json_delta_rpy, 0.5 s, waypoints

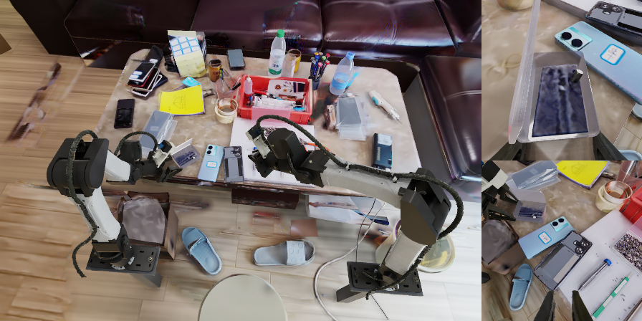R 303 19 182, 51 61 -61, 76 -64 -1, 17. L 350 306 19, 54 -65 -54, -77 -64 1, 62. Camera -198 31 944, 53 3 -85, 7 -100 1

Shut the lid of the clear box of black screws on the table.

{"right": {"position": {"x": -11.1, "y": -151.6, "z": 13.5}, "rotation": {"roll": -7.8, "pitch": 6.9, "yaw": -11.8}, "grip": 0.18}, "left": {"position": {"x": -3.6, "y": 1.1, "z": -8.1}, "rotation": {"roll": -0.2, "pitch": 0.1, "yaw": 0.4}, "grip": 0.59}}
